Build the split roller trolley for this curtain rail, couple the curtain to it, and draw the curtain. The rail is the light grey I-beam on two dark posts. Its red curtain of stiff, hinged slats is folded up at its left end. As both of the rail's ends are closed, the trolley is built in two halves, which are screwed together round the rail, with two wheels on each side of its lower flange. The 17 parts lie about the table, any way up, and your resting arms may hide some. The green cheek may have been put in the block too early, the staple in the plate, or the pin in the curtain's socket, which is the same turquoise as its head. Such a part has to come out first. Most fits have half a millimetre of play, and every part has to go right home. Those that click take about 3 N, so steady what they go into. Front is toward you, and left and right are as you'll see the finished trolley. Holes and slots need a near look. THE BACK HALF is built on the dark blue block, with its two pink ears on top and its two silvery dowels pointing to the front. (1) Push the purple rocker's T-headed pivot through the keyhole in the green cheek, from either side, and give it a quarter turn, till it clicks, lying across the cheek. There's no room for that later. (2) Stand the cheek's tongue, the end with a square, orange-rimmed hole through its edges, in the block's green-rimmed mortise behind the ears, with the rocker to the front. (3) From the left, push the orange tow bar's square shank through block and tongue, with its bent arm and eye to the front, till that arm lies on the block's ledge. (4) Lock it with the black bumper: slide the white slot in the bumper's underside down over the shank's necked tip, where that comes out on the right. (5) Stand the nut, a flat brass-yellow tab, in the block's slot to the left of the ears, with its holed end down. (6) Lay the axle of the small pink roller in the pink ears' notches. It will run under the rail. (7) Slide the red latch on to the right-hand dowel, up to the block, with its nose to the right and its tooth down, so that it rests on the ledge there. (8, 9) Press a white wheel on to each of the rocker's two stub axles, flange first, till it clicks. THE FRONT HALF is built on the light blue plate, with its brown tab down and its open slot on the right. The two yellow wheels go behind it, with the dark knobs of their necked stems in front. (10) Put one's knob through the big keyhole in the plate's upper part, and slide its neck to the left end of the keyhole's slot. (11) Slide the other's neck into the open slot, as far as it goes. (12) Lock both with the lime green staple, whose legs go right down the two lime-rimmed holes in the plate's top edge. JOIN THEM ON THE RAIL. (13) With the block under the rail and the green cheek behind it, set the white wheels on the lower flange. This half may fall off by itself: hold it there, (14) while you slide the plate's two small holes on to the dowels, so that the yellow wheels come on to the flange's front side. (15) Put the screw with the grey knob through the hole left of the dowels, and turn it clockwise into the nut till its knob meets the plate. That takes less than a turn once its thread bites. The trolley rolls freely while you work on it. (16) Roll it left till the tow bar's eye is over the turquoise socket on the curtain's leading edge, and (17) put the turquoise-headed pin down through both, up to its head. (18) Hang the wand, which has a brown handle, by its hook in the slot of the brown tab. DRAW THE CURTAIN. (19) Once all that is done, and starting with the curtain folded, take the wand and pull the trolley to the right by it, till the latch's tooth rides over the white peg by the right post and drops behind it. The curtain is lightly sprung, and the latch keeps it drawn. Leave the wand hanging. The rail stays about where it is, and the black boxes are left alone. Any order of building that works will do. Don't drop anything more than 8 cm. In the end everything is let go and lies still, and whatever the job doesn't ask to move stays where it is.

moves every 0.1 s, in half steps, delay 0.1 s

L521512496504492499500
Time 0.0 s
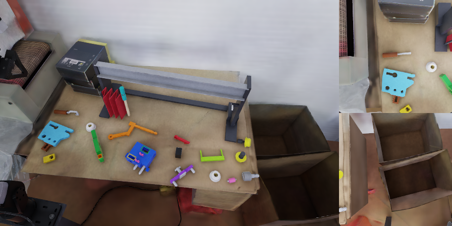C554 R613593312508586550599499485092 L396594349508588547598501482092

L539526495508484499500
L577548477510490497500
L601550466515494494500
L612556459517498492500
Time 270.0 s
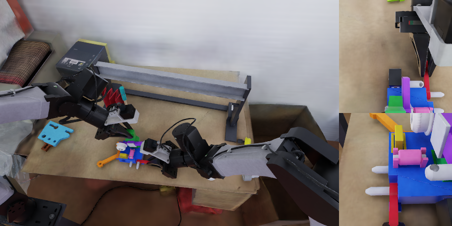C554 R483665316418557511513500599007 L471643330570571493487502401014

R502492516 L446578463477496536490
R502492516504506502494 L446578463477496536490
R502492516504506500494 L446578463477496536490
R502492516504506500494 L446578463477496536490
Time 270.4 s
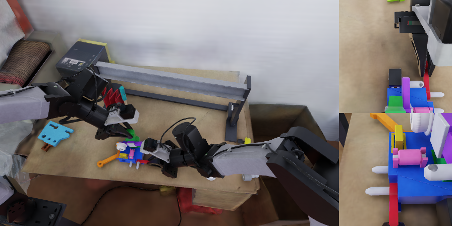C554 R483665316418557510513501599007 L471643330570571493487502401014

R502494516504504500494 L446578463477496536490
R502494514504504500494 L446578463477496536490
R502494514504504500494 L446578463477496536490
R501494512504504500494 L444578463477496536490
R501494512504504500494 L444578463477496536490
R499496506502502500494 L444578461477496536490
R500500500500500500494 L444578461477496536490
R500500500500500500515 L444578461477496536490
R500500500500500500515 L444578463477496536490
R498500498500500500512 L444578463477496536490
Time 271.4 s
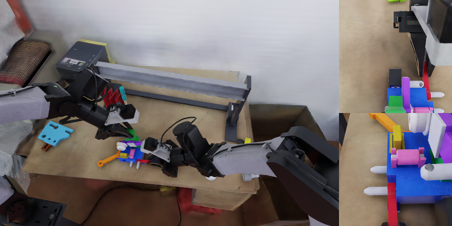C554 R484665319419557512515500599021 L471643330570571493488502401014

R492502483 L444578461477496536490
R492502483 L444578461477496536490
R494502483 L444578461477496536490
R500498482 L444578461477496536490
R509494479498494500500 L444578461477496536490
R523486479498494500500 L444578461477496536490
R533480474496494500500 L444578461477496536490
R544472473496494500500 L444578461477496536490
R548462472498492500500 L444578461477496536490
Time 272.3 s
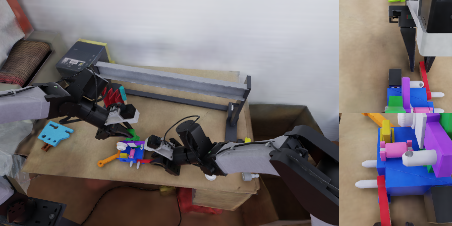C554 R487665319419557513517500599021 L471643330570571493488502401014

R555464466496490498500 L444578461477496536490
R561470461495488495500 L444578461477496536490
R593476447492488485533 L444578461477496536490
R622484428489488474533 L444578461477496536490
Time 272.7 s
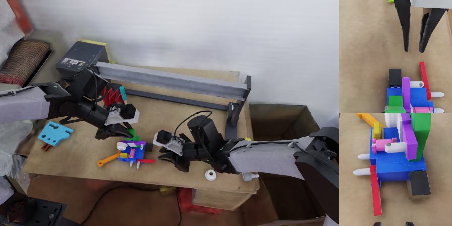C554 R498658320421559518520497598045 L471643330570571493488502401014

R649484418489488462517 L444578461477496536490
R660486415490488452500 L444578461477496536490
R666500410483486443500 L444578461477496536490
R672518400474486436500 L444578461477496536490
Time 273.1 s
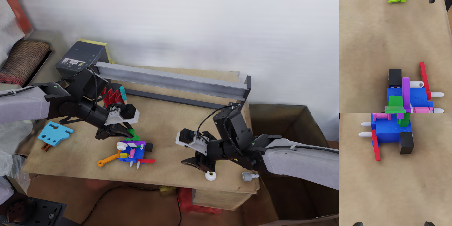C554 R517650317431569521520491597053 L471643330570571493488502401014

R653536404469486442500 L444578461477496536490
R625538415470486452500 L444578461477496536490
R577538431475488473500 L444578461477496536490
R541534447481490488500 L444578461477496536490
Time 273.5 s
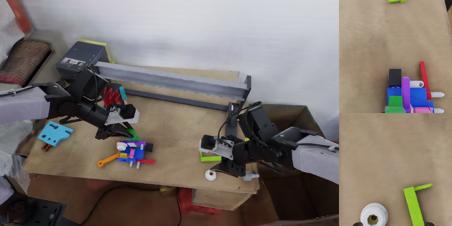C554 R537655312450585514519495598053 L471643330570571493488502401014

R516522452486490496500 L444578461477496536490
R510520451486490498500 L444578461477496536490
R508518453486492498500 L444578461477496536490
R508514455486492498500 L444578461477496536490
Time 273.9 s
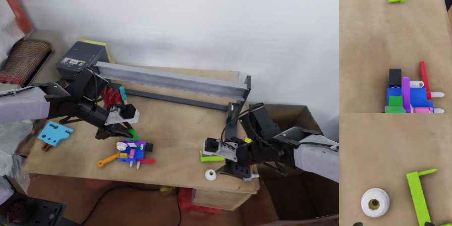C554 R538656311451586514518495598053 L471643330570571493488502401014

R506514454486492498500 L444578461477496536490
R506514454486492500500 L444578461477496536490
R505512458488492501500 L444578461477496536490
R502504468490494503500 L444578461477496536490
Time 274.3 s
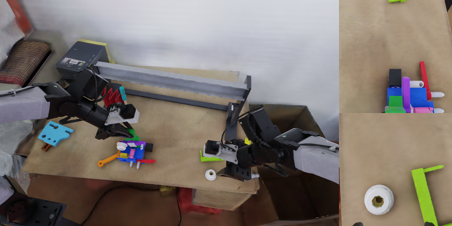C554 R539658308452587510517497599053 L471643330570571493488502401014

R496494479494496503500 L444578461477496536490
R493492489497498506500 L444578461477496536490
R495494493 L444578461477496536490
R496498498 L444578461477496536490
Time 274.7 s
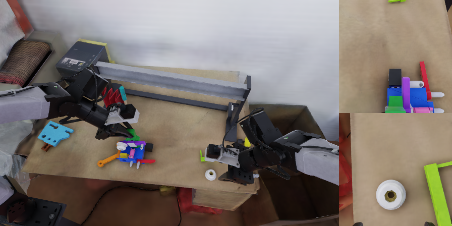C554 R539657306451587508515499599053 L471643330570571493488502401014

L444578461477496536490
L444578461477496536490
L444578461477496536490
L444578461477496536490
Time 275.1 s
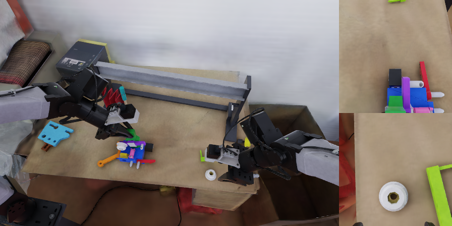C554 R538658306450586508515500599053 L471643330570571493488502401014

L444578461477496536490
L444578461477496536490
R485518510502502500500 L444578461477496536490
R470536518506502503500 L444578461477496536490
R466548518504502500500 L444578461477496536490
R468554514500502500500 L444578461477496536490
R476544513500504498500 L444578461477496536490
R483536510500504498500 L444578461477496536490
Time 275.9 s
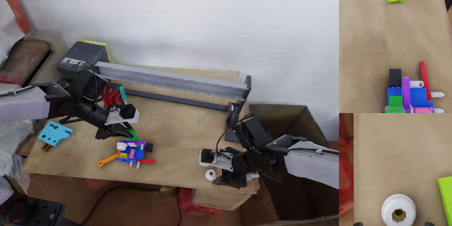C554 R535664305450586505513502599053 L471643330570571493488502401014

R489526511 L444578461477496536490
R495520511 L444578461477496536490
R497516512 L444578461477496536490
R497514512 L444578461477496536490
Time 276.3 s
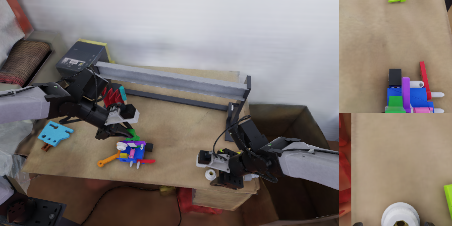C554 R534665305449586505513502599053 L471643330570571493488502401014

R499516510 L444578461477496536490
R497514510 L444578461477496536490
R499512510 L444578461477496536490
R501508508 L444578461477496536490
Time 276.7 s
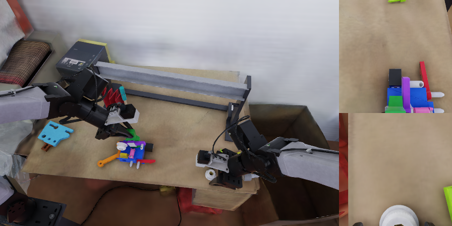C554 R533666305450586505514502599053 L471643330570571493488502401014

R501504508 L444578461477496536490
R501502506 L444578461477496536490
L444578461477496536490
L444578461477496536490
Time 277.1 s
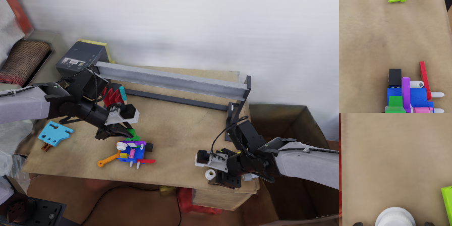C554 R534667306451587507515501599053 L471643330570571493488502401014

L444578461477496536490
R500498500500500500462 L444578461477496536490
R500498500500500500462 L444578461477496536490
R500498500500500500480 L444578461477496536490
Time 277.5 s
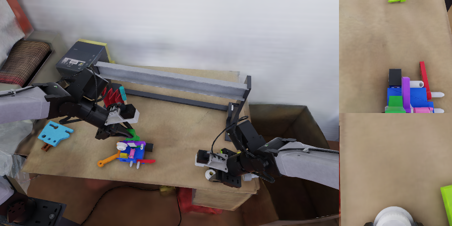C554 R534667306451587507515501599034 L471643330570571493488502401014

R500498500500498500482 L444578461477496536490
R500498500500498500482 L444578461477496536490
R500498500500500500482 L444578461477496536490
L444578461477496536490
L444578461477496536490
L444578461477496536490
L444578461477496536490
L444578461477496536490
L444578461477496536490
L444578461477496537490
L444578461477496536490
R500498500500498500520 L444578461477496536490
R500498500500500500520 L444578461477496536490
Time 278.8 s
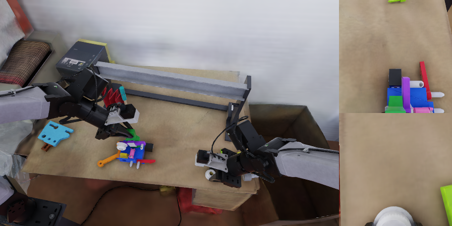C554 R534667306451587507515501599045 L471643330570571493488502401014

R500498500500500500516 L444578461477496536490
R500498500 L444578461477496536490
L444578461477496536490
L444578461477496536490
R507494495498498500500 L444578461477496536490
R513488490496498498500 L444578461477496536490
R519474490 L444578461477496536490
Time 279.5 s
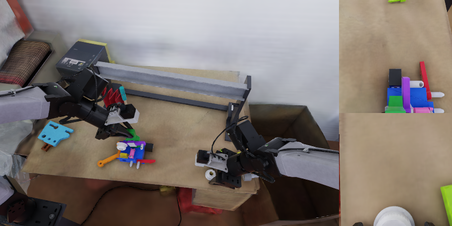C554 R534667306452587506515502599053 L471643330570571493488502401014

R526464489 L444578461477496536490
R527452495 L444578461477496536490
R522448503504500502500 L444578461477496536490
R516452504505500505500 L444578461477496536490
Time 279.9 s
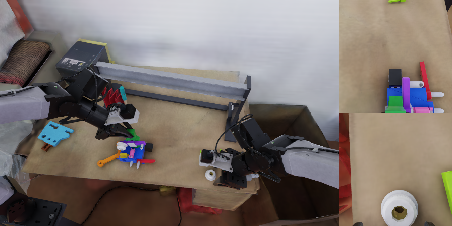C554 R537662305453588505516502599053 L471643330570571493488502401014

R511458505507500505500 L444578461477496536490
R508470503505500505500 L444578461477496536490
R504478502505500505500 L444578461477496536490
R500484504503498504500 L444578461477496536490
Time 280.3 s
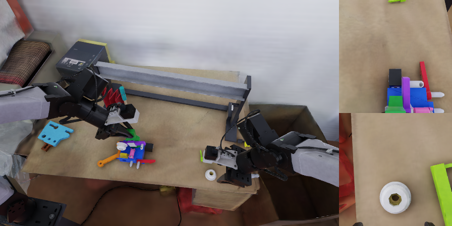C554 R539659305453588507517501599053 L471643330570571493488502401014

R500484504503498504500 L444578461477496537490
R500484504505498505500 L444578461477496536490
R499484506505498505500 L444578461477496536490
R500486504505498505500 L444578461477496536490
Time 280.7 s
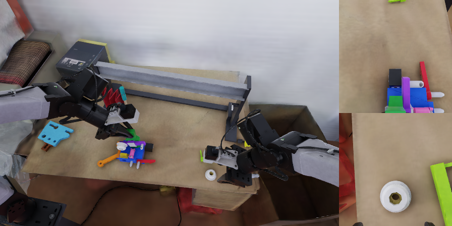C554 R539658306452587508517500599053 L471643330570571493488502401014

R498492502 L444578461477496536490
R496496500 L444578461477496536490
R496498498 L444578461477496536490
L444578461477496536490
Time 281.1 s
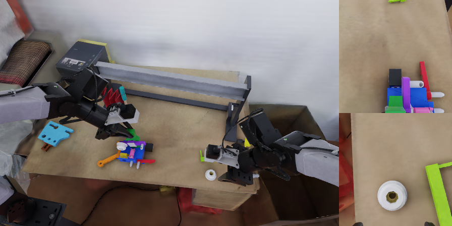C554 R539657306452587509516499599053 L471643330570571493488502401014

L444578461477496537490
L444578461477496536490
L444578461477496536490
L444578461477496536490
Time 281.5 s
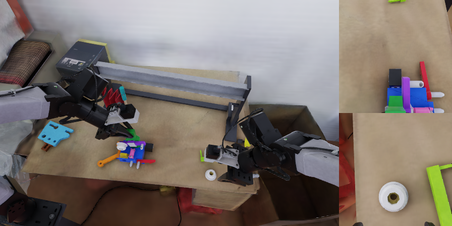C554 R539657306451587508516500599053 L471643330570571493488502401014

R485518508502502502500 L444578461477496536490
R470536516506504503500 L444578461477496536490
R466548516504504502500 L444578461477496537490
R469564506498504500500 L444578461477496536490
R482562498493504495500 L444578461477496536490
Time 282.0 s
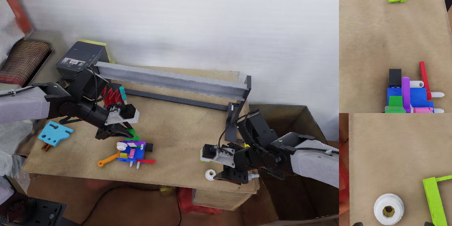C554 R535660307449585510515498599053 L471643330570571493488502401014

R489554495493504495500 L444578461477496536490
R495542495495504495500 L444578461477496536490
R498536498497506496500 L444578461477496536490
R500532496497506496500 L444578461477496536490
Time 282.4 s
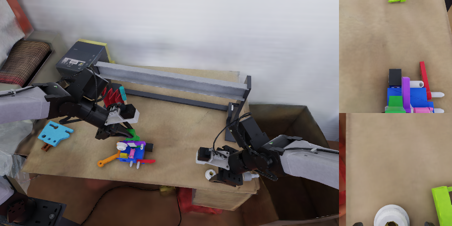C554 R533663307449586508514499599053 L471643330570571493488502401014

R503532494495506495500 L444578461477496536490
R503532494495504493500 L444578461477496536490
R505532495495504493500 L444578461477496537490
R505528495497504494500 L444578461477496536490
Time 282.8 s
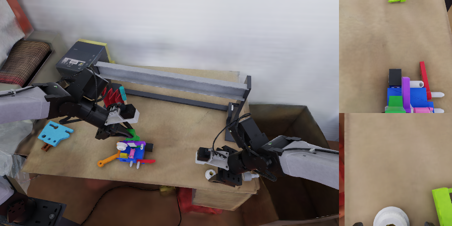C554 R533665307449586507515500599053 L471643330570571493488502401014

R506518499499504496500 L444578461477496536490
R503506504 L444578461477496536490
R501502506 L444578461477496536490
R501502504 L444578461477496537490
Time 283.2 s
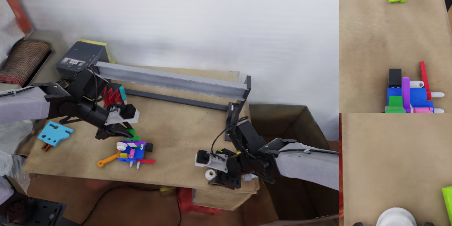C554 R533667306451587508516501599053 L471643330570571493488502401014

L444578461477496536490
L444578461477496536490
L444578461477496536490
R500498500500500500462 L444578461477496536490
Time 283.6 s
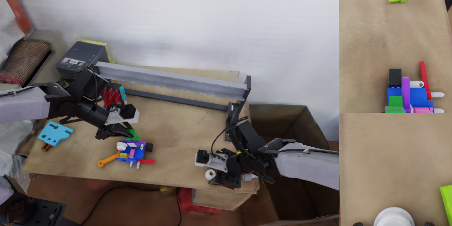C554 R534667306451587508517501599044 L471643330570571493488502401014

R500498500500500500462 L444578461477496536490
R500498500500500500480 L444578461477496537490
R500498500500500500482 L444578461477496537490
R500498500500500500482 L444578461477496536490
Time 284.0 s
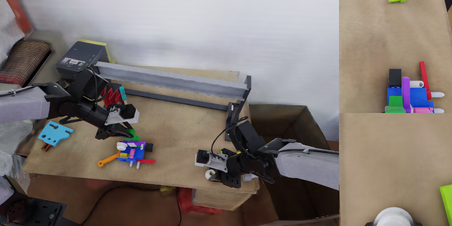C554 R534667306451587508517500599034 L471643330570571493488502401014

R500498500500500500482 L444578461477496536490
L444578461477496536490
L444578461477496536490
L444578461477496536490
L444578461477496536490
L444578461477496537490
L444578461477496536490
L444578461477496536490
L444578461477496536490
R500498500500500500520 L444578461477496536490
R500498500500500500520 L444578461477496537490
R500498500500500500516 L444578461477496536490
L444578461477496536490
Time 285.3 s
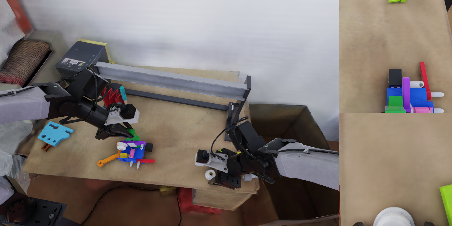C554 R534667306451587508517500599053 L471643330570571493488502401014

L444578461477496536490
L444578461477496536490
R507494495498498500500 L444578461477496537490
R513488490496498498500 L444578461477496536490
R522476489 L444578461477496536490
R526464487 L444578461477496537490
R525454493 L444578461477496536490
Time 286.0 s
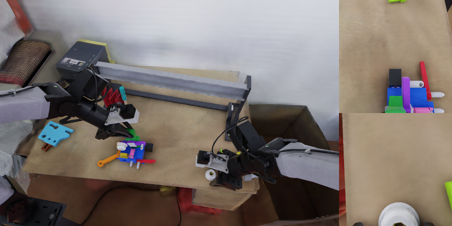C554 R536665304453588505517503598053 L471643330570571493488502401014

R522450499 L444578461477496536490
R515454506506494503500 L444578461477496536490
R513458510505494505500 L444578461477496537490
R507470505505494505500 L444578461477496537490
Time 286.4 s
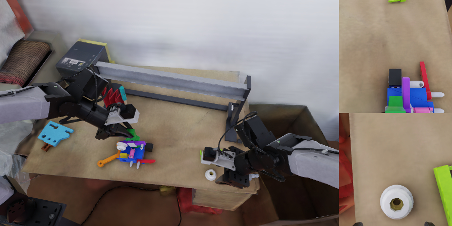C554 R538660306453588507518501598053 L471643330570571493488502401014

R504478502503494504500 L444578461477496536490
R500484498503494504500 L444578461477496536490
R498484500503494504500 L444578461477496536490
R498484502505494507500 L444578461477496536490
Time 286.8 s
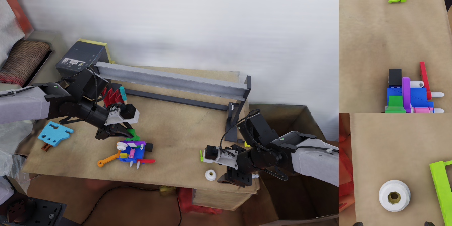C554 R539659305454588507517501598053 L471643330570571493488502401014

R496484503505496507500 L444578461477496536490
R496486503503496506500 L444578461477496536490
R494490499501496504500 L444578461477496536490
R496494500 L444578461477496536490
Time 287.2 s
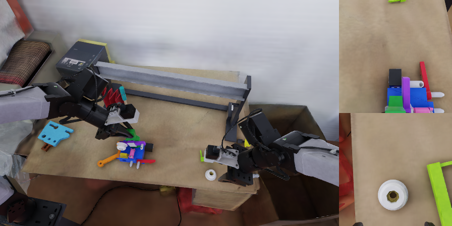C554 R539658306452587508516500599053 L471643330570571493488502401014

R496496500 L444578461477496536490
L444578461477496536490
L444578461477496536490
L444578461477496537490
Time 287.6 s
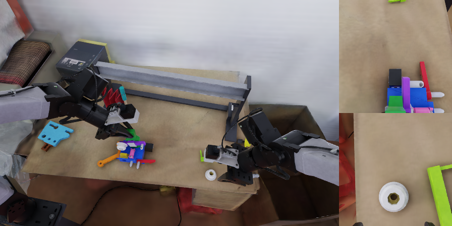C554 R539657306451587507515500599053 L471643330570571493488502401014

L444578461477496537490
R485518508504502502500 L444578461477496536490
R470534516505504505500 L444578461477496536490
R468548514 L444578461477496536490
R469564504498504500500 L444578461477496537490
R483566492493504495500 L444578461477496537490
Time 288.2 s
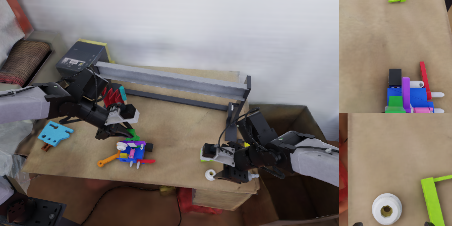C554 R535660308449585510514497599053 L471643330570571493488502401014

R491560489493504495500 L444578461477496536490
R497546492495504495500 L444578461477496536490
R501540492495504495500 L444578461477496537490
R503534492495504495500 L444578461477496536490
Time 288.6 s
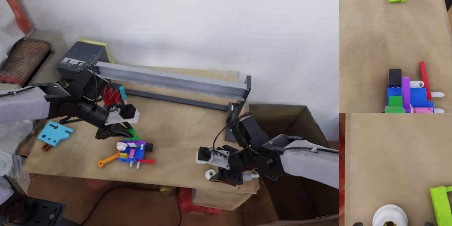C554 R533663308449586509513498599053 L471643330570571493488502401014

R503534490495504495500 L444578461477496536490
R503534490495504495500 L444578461477496536490
R503534490495504495500 L444578461477496536490
R505530491495504495500 L444578461477496537490
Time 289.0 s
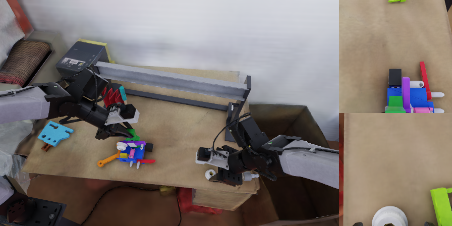C554 R533665307449586508514499599053 L471643330570571493488502401014

R504518497497504496500 L444578461477496537490
R502506502 L444578461477496536490
R501502504 L444578461477496536490
R504502502 L444578461477496537490
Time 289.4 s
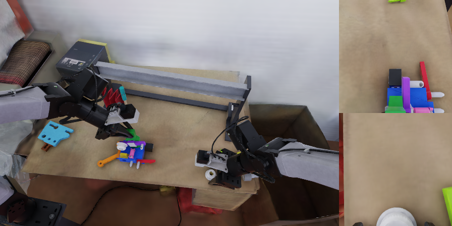C554 R533667306450586507515501599053 L471643330570571493488502401014

R504502502 L444578461477496536490
L444578461477496536490
L444578461477496537490
R500500500500500500462 L444578461477496537490
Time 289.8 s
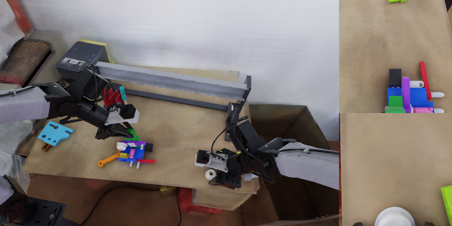C554 R534667306451587507516501599053 L471643330570571493488502401014

R500500500500500500462 L444578461477496536490
R500500500500500500480 L444578461477496536490
R500500500500500500482 L444578461477496536490
R500500500500500500482 L444578461477496536490
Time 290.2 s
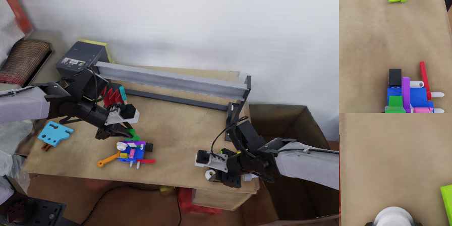C554 R534667306451587507516500599034 L471643330570571493488502401014

R500500500500500500482 L444578461477496536490
L444578461477496536490
L444578461477496536490
L444578461477496536490
L444578461477496536490
L444578461477496537490
L444578461477496536490
L444578461477496536490
L444578461477496537490
R500498500500500500520 L444578461477496537490
R500500500500500500520 L444578461477496536490
R500498500500500500516 L444578461477496536490
L444578461477496536490
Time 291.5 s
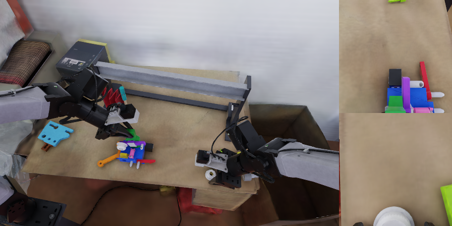C554 R534667306451587507516500599053 L471643330570571493488502401014

L444578461477496536490
L444578461477496536490
R507494495498498500500 L444578461477496537490
R515488490496498498500 L444578461477496537490
R522476487 L444578461477496536490
R526462485 L444578461477496536490
R528452489 L444578461477496536490
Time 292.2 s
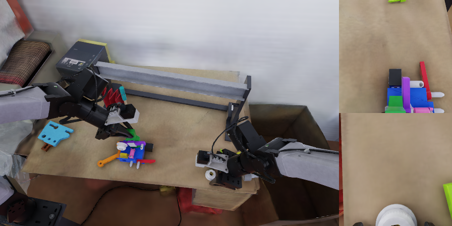C554 R536666305453588506516503599053 L471643330570571493488502401014

R525444497 L444578461477496537490
R518446504506496503500 L444578461477496537490
R511446509507496505500 L444578461477496536490
R505458505507496505500 L444578461477496536490
